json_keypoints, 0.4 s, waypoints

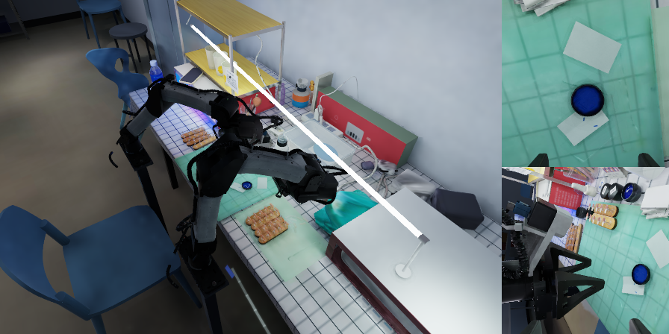R 318 -251 204, 20 91 -37, 24 -41 -88, 55. L 294 -107 119, 20 -12 -97, -20 -98 8, 56. Camera -133 -806 907, 39 60 -70, 84 -55 -1
{"right": {"points": [293.7, -360.1, 248.3, 308.5, -235.7, 236.7, 326.8, -267.0, 170.4]}, "left": {"points": [269.3, -92.4, 236.0, 286.3, -143.5, 122.3, 301.1, -69.6, 116.4]}}

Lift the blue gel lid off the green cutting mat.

{"right": {"points": [286.3, -356.5, 256.9, 298.0, -231.3, 252.9, 312.7, -257.8, 183.5]}, "left": {"points": [265.9, -95.0, 207.6, 280.6, -139.7, 90.9, 294.5, -65.4, 88.7]}}
